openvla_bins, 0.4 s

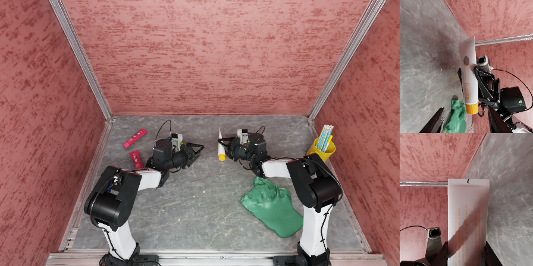R 96 50 961, -79 -27 55, 27 65 71, 35. L -1 77 907, 81 -25 53, 30 -61 -74, 49. Camera 898, 1 -64 -77

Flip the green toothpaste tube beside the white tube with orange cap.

159 131 132 128 157 105 0 114 130 131 127 102 152 134
